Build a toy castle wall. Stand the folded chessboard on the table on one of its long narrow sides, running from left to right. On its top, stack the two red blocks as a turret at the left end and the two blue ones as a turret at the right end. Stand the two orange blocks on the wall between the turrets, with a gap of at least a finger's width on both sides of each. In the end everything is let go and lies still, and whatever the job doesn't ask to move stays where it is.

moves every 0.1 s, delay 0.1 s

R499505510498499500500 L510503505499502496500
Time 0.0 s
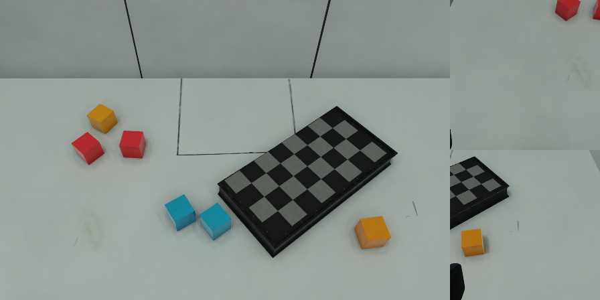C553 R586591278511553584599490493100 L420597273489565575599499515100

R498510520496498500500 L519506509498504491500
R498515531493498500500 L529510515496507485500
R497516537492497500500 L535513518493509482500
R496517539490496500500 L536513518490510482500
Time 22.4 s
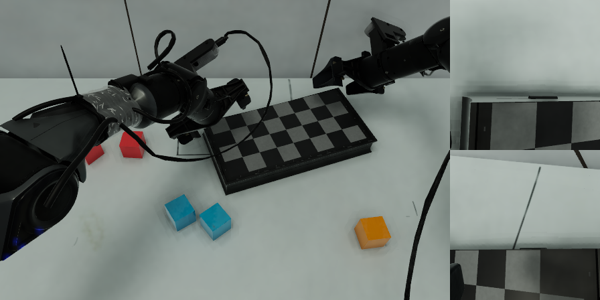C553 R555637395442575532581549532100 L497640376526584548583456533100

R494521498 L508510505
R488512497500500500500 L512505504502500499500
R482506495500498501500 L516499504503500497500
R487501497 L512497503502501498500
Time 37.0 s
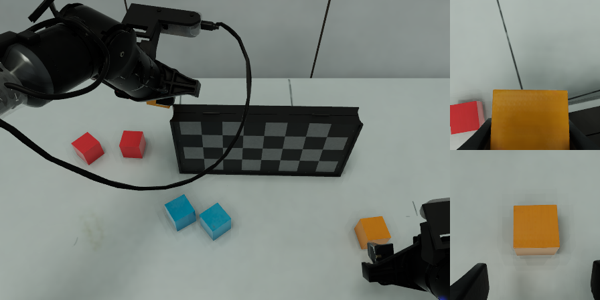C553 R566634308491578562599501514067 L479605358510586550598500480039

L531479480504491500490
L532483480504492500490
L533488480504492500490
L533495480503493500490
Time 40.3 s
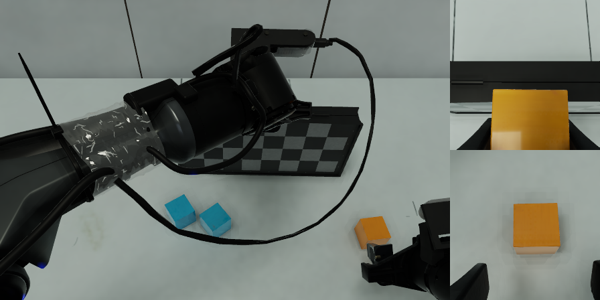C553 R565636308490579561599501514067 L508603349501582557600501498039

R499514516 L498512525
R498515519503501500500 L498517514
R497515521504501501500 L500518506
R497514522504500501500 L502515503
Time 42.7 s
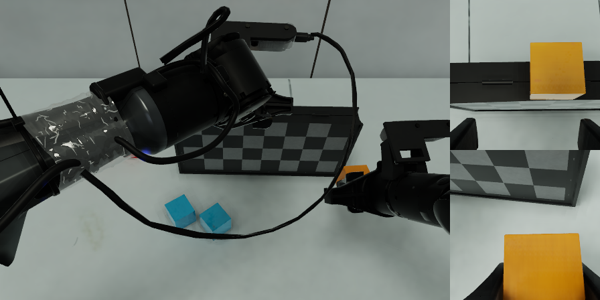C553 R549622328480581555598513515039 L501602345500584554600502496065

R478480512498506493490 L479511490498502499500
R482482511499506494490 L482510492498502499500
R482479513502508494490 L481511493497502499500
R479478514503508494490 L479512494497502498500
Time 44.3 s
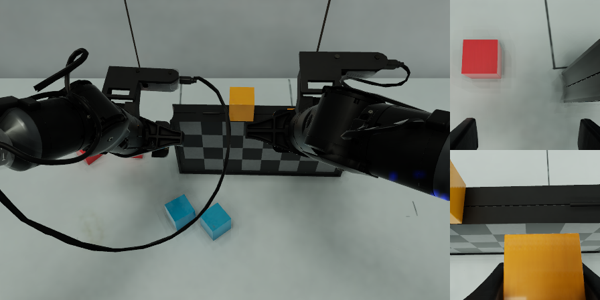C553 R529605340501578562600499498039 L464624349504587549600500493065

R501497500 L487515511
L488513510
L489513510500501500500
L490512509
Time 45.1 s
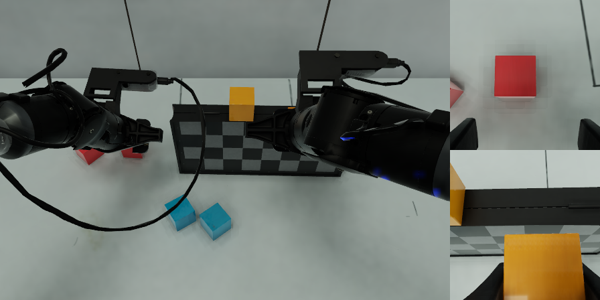C553 R529605340502578563600499498039 L456630355503587548600500493065

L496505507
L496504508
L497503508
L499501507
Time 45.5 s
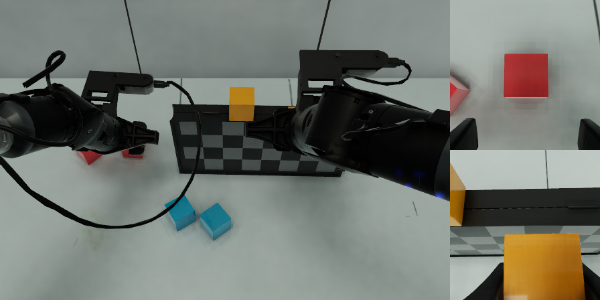C553 R529604340502578563600499498039 L453632356502588548600501493065

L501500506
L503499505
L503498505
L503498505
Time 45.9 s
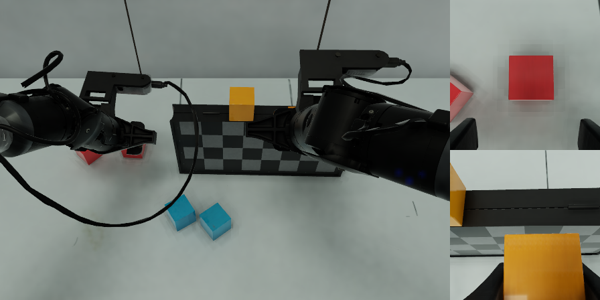C553 R529604340502578563600499498039 L453633356502588548600501493065

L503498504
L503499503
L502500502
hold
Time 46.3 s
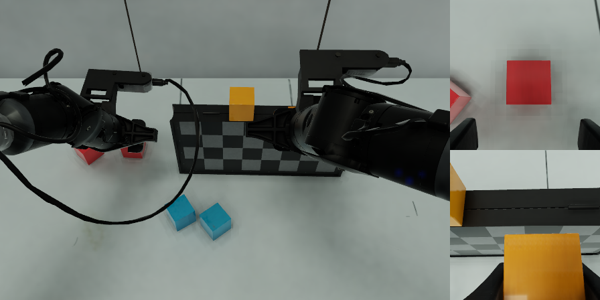C553 R529604340502578563600499498039 L453632357503588548600500493065

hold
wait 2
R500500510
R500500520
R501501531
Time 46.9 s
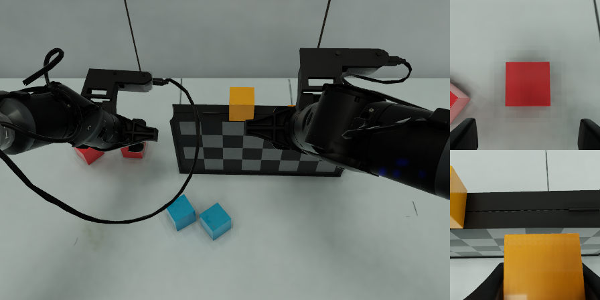C553 R529603342502577564600499497039 L454632357503588548600500493065

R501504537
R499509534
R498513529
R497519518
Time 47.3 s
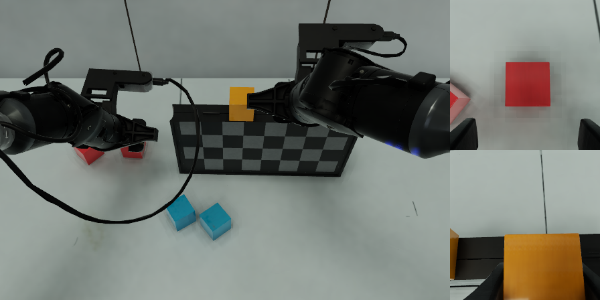C553 R530604353503577563600498497039 L454632357503588548600500493065

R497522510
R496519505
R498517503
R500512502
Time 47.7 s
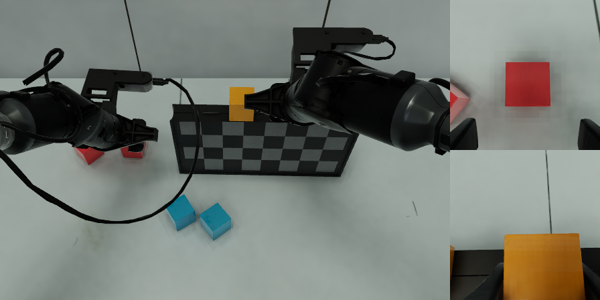C553 R529608355502578563600499498039 L454632357503588548600500493065

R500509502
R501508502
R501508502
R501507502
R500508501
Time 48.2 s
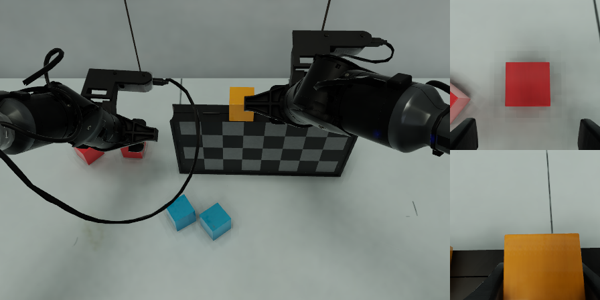C553 R529609356502578563600499498039 L454632357503588548600500493065

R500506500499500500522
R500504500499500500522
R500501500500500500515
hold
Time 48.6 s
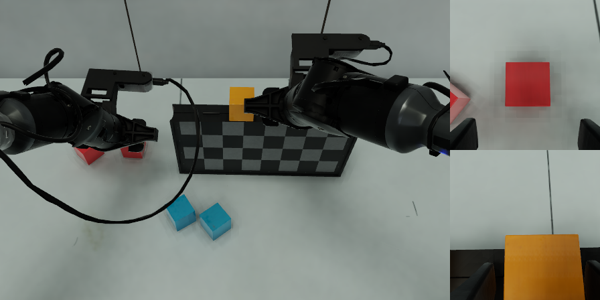C553 R529610356502578563600499498059 L454632357503588548600500493065

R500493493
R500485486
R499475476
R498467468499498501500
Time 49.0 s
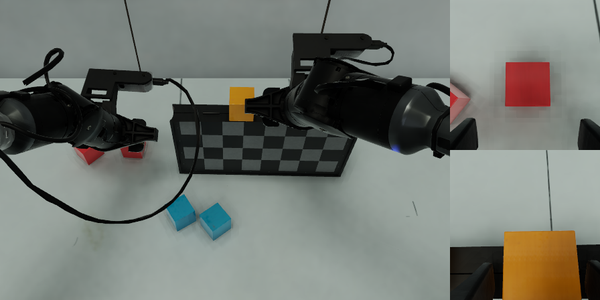C553 R529607354502577563600499498060 L454632357503588548600500493065

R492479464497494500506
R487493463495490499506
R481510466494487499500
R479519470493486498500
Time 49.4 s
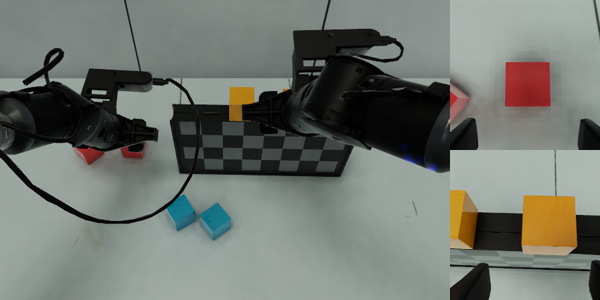C553 R526603343497580561600498506065 L454632357503588548600500493065

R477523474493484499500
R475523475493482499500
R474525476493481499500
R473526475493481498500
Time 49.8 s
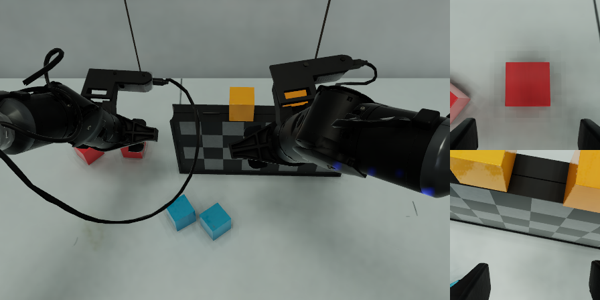C553 R519611335489584553597497524065 L454632357503588548600500493065

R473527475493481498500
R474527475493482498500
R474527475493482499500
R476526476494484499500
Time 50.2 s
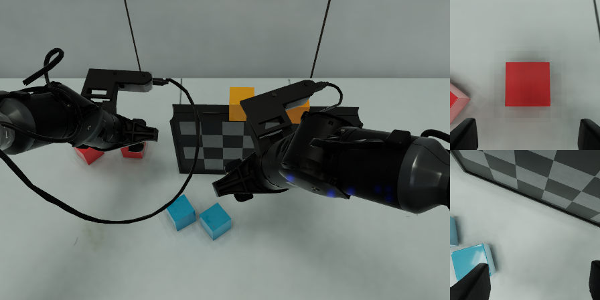C553 R512620328482588544590497543065 L454632357503588548600500493065

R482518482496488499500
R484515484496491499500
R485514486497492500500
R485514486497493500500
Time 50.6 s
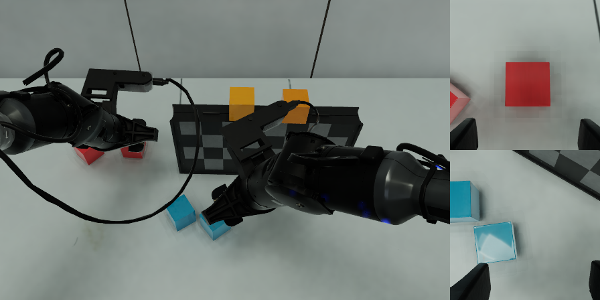C553 R508626323479590538585498553065 L454632357503588548600500493065

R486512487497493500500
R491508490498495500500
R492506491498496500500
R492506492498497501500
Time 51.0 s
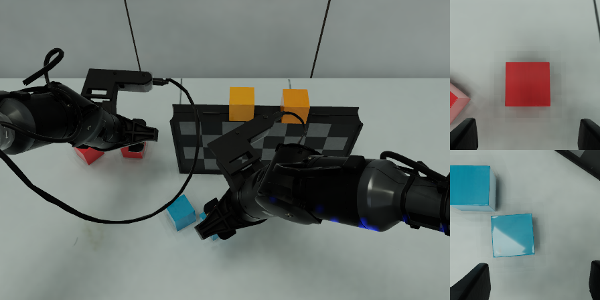C553 R505629321477591535582498558065 L454632357503588548600500493065

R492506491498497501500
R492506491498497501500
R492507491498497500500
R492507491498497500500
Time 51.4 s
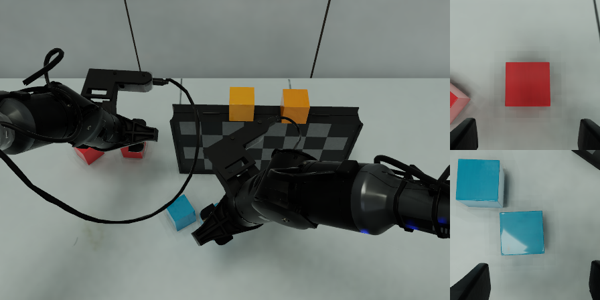C553 R503631319477591534580499560065 L454632357503588548600500493065

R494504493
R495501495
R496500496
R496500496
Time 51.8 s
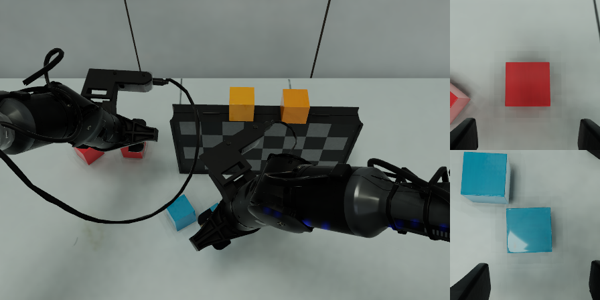C553 R503632319477592533580499561065 L454632357503588548600500493065

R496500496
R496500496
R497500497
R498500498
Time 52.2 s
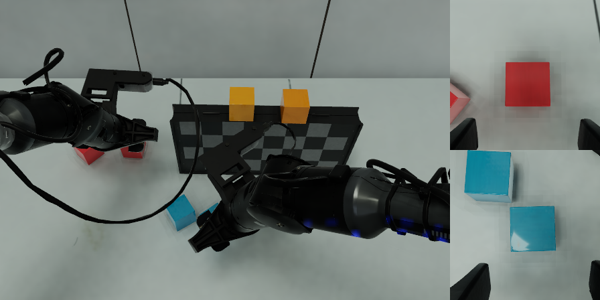C553 R502632318476592532579499561065 L454632357503588548600500493065

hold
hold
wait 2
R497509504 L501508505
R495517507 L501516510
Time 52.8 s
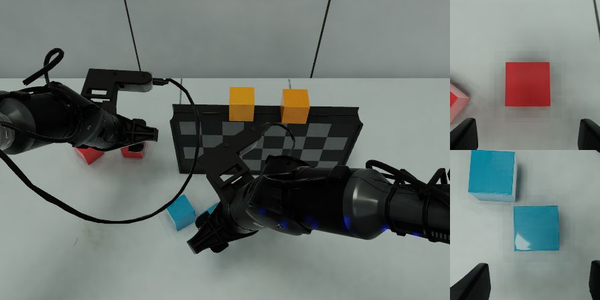C553 R502633317476592532579500561065 L454633357503588548600500493065

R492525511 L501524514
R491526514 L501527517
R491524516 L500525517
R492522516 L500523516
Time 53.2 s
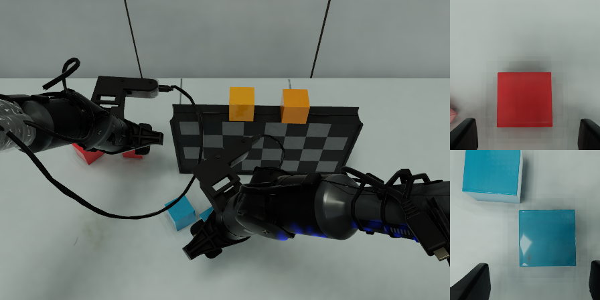C553 R499643319476592530578500562065 L455642362503588547600500493065

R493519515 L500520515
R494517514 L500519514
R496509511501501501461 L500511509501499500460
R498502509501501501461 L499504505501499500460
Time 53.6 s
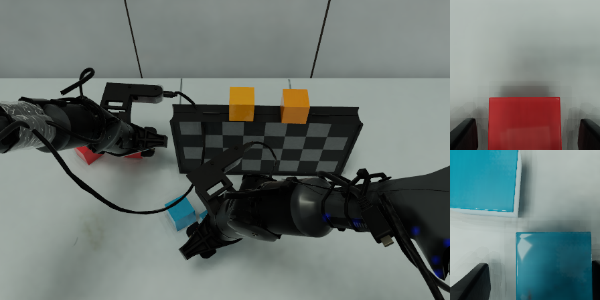C553 R497650322476592530578500562051 L455649366503588547600500493051

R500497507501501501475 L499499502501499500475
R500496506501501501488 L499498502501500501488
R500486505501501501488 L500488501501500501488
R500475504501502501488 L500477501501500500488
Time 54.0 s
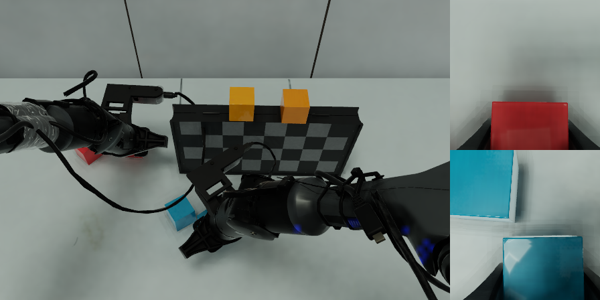C553 R497650322476592530578500562039 L455649366503588548600500494039

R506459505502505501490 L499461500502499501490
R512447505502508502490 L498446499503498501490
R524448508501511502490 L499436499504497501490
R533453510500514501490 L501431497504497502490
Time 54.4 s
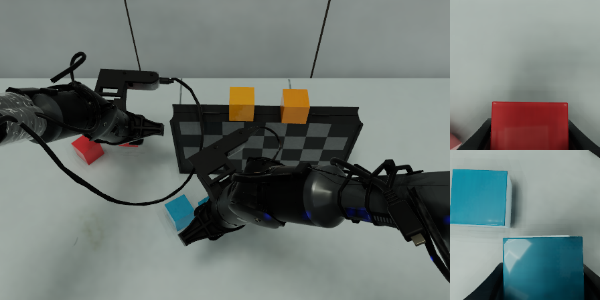C553 R499636324476591534582500558039 L453635367501586550600501496039

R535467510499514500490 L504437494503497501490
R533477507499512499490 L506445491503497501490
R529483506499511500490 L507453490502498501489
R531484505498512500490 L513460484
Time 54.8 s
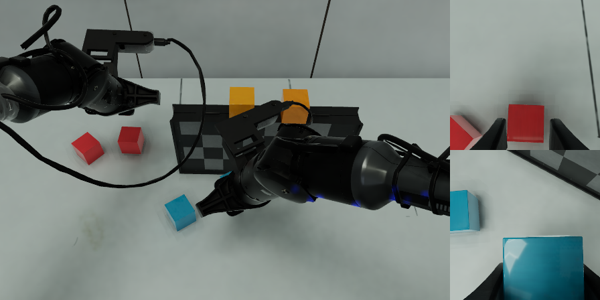C553 R508627328480591536588500547039 L455617367498584554600503499027

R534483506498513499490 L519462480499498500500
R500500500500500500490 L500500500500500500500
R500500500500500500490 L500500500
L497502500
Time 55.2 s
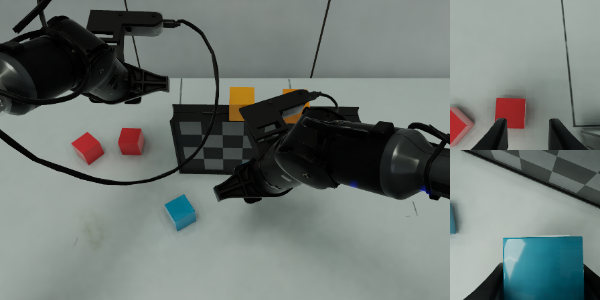C553 R513625329482591537591501542039 L458611366498583555600502500026

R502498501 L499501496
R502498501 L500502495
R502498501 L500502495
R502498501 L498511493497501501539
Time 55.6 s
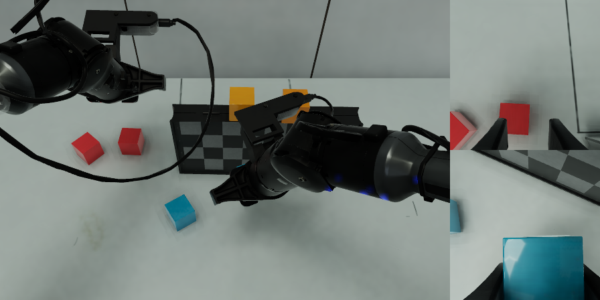C553 R512625329482591537591501542039 L458611366498583555600502500026

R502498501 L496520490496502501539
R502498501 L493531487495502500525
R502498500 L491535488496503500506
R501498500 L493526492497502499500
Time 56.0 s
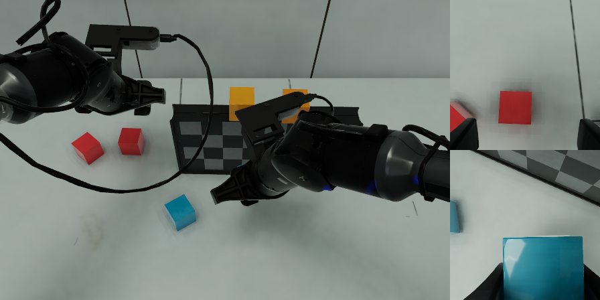C553 R513625329482591537591501541039 L456618362499586552600503497065

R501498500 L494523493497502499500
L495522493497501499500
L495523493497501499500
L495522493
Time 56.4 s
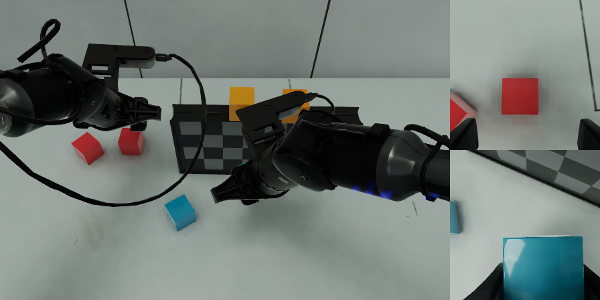C553 R513625329482591537591501541039 L455624360500587550600502495065

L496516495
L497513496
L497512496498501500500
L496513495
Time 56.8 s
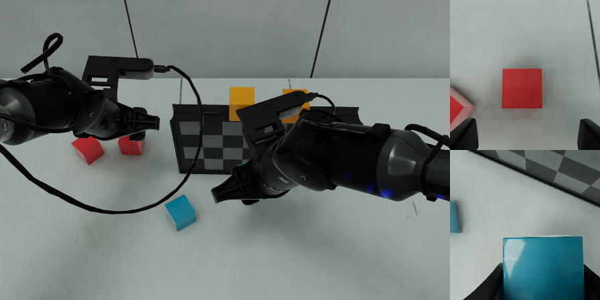C553 R513624329482591537591501541039 L454628359501587549600501495065

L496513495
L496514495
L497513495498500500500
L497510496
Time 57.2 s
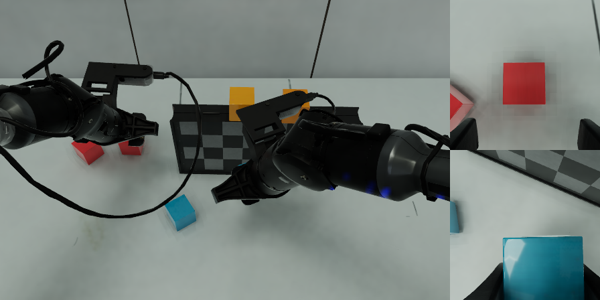C553 R513624329482591537591501541039 L454631358502587549600501494065

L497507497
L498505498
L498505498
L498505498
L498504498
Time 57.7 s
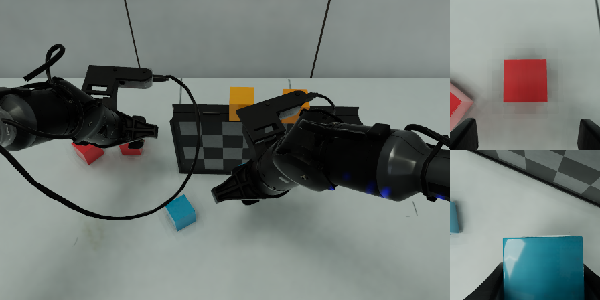C553 R513624329482591537591501541039 L453632358502588548600501494065

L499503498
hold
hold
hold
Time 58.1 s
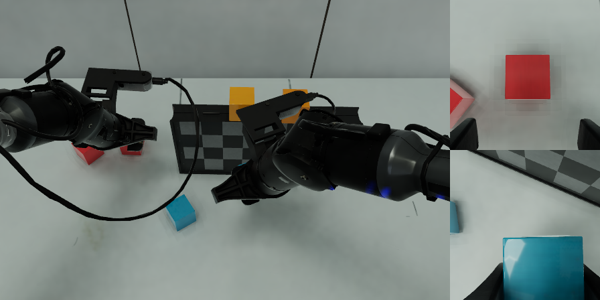C553 R513624329482591537591501541039 L453633358501588547600502494065

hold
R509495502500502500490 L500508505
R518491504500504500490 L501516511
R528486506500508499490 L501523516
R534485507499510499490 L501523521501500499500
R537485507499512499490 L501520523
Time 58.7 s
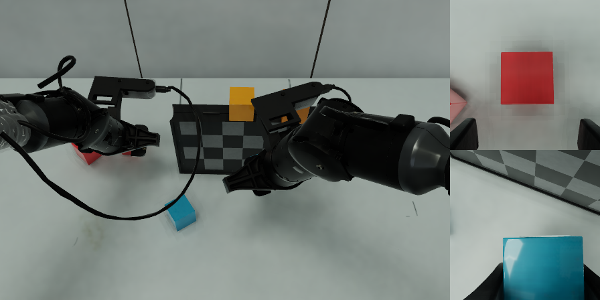C553 R520620332485591539594501535039 L453641360501589545600502494065

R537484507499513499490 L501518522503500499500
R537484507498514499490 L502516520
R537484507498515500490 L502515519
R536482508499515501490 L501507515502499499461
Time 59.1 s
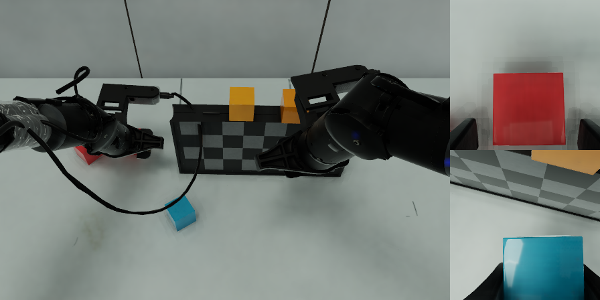C553 R533614334492592539598499521039 L453649365502589545600501493065

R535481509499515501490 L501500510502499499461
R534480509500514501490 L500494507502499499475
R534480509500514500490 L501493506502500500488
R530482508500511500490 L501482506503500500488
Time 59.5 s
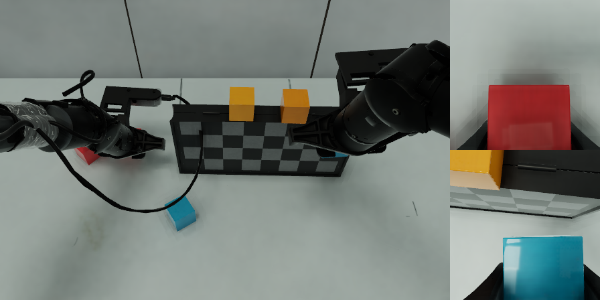C553 R545608337498592540600499506039 L453651366502589545600501493039

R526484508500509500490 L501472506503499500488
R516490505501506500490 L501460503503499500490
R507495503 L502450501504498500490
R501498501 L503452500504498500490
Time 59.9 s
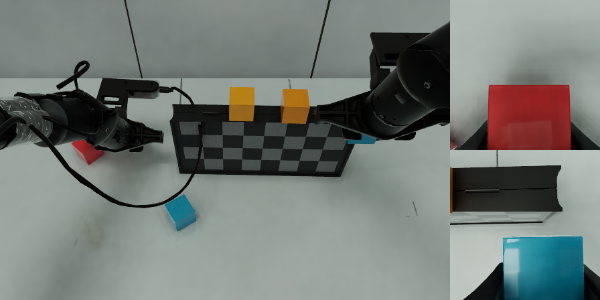C553 R551604339502592540600499498039 L452643367501588547600502495039

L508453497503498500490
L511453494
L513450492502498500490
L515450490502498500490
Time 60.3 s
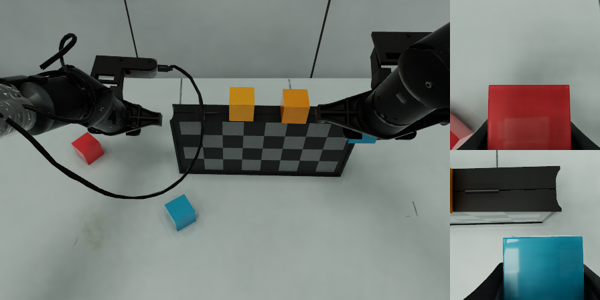C553 R551604339502592540600499498039 L454630366499587549600503496039

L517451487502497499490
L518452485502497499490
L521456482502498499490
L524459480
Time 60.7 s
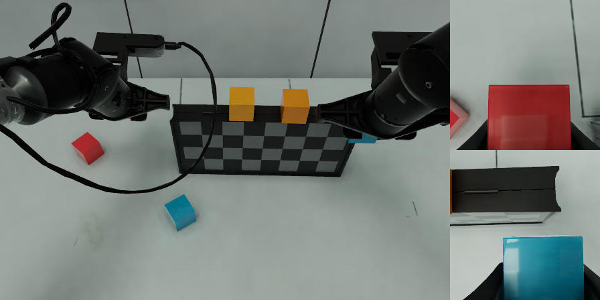C553 R551604339502592540600499497039 L460616361499587550600502498039

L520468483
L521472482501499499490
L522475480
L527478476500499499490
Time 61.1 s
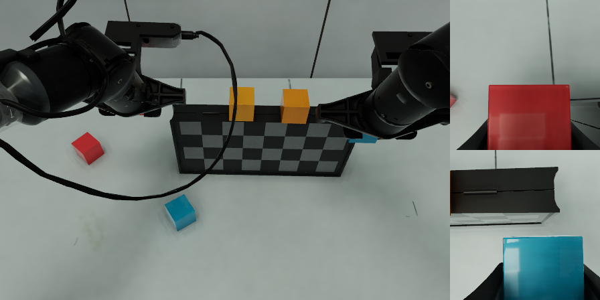C553 R551604339502592540600499497039 L468610355499587549600502498039

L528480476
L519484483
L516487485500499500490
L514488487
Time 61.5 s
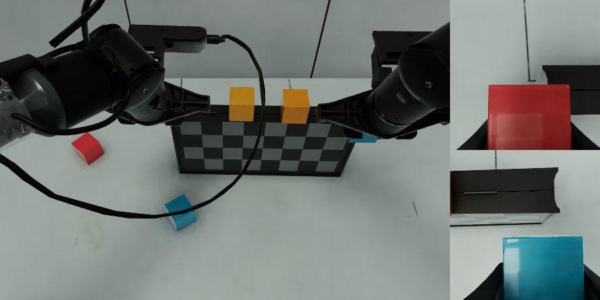C553 R551604339502592540600499497039 L476607349500588548600502498039

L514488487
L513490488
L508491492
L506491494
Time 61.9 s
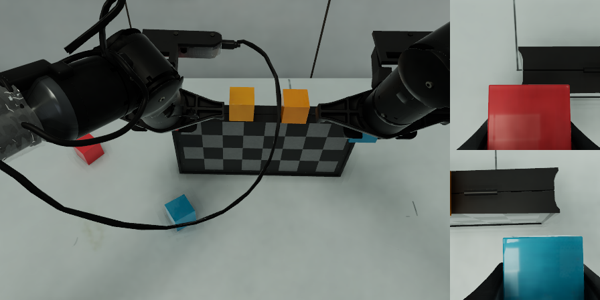C553 R551604339502592540600499497039 L481606345500588547600502498039

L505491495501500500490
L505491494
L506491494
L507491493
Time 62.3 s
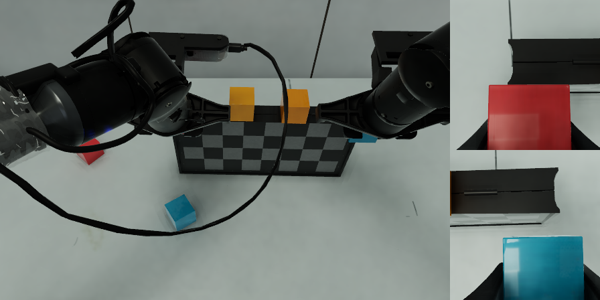C553 R551604339502591540600499497039 L483606343500588547600502497039

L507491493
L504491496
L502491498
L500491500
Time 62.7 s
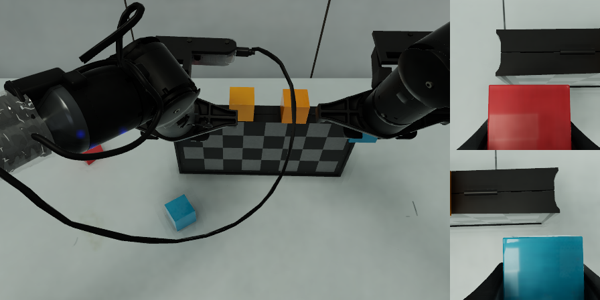C553 R551604339502591540600499497039 L485606342500588547600502497039

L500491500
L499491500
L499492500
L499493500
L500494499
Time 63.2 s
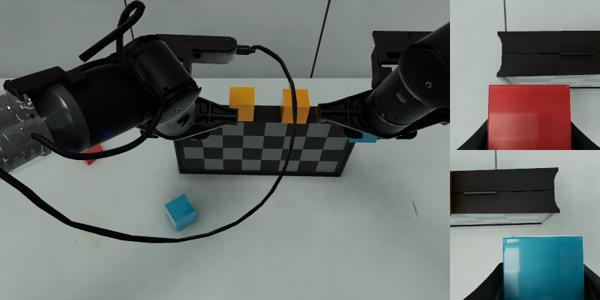C553 R551604339502591540600499497039 L485605342499588547600502497039

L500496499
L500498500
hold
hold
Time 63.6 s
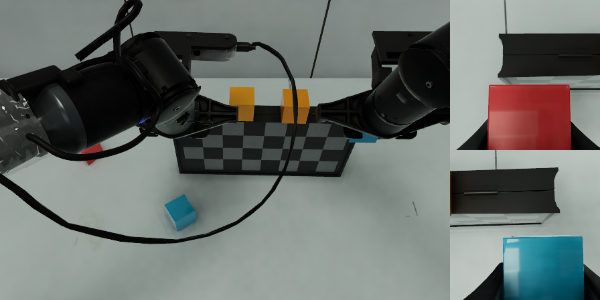C553 R551604339502591540600499497039 L485604342500588548600502498039

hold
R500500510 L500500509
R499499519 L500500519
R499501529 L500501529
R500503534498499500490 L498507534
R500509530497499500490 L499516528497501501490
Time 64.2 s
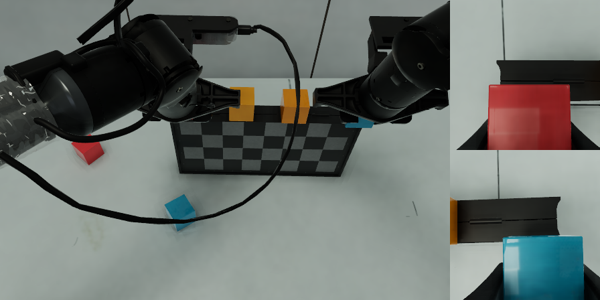C553 R551602348502591542600499496039 L485601350500586550600501498039

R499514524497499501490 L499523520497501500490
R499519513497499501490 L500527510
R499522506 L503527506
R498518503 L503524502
